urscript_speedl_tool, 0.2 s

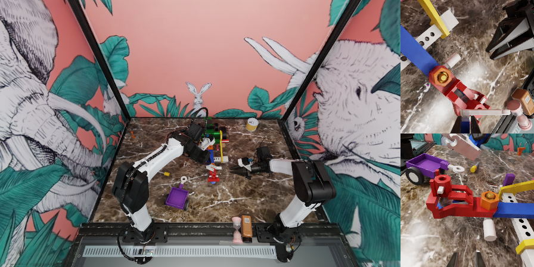R 184 791 395, -96 28 0, -2 -7 100, 14. L 53 715 402, 59 81 0, 66 -48 -58, 6. Camera 880, 1 77 63, 100 -2 0

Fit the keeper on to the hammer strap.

speedl(in_tool([-0.003, -0.002, -0.001, 0.01, 0.00, 0.02]), a=5) # right
rq_move(216) # right
speedl(in_tool([0.012, -0.008, 0.020, -0.04, 0.11, 0.70]), a=5) # left
rq_move(255) # left
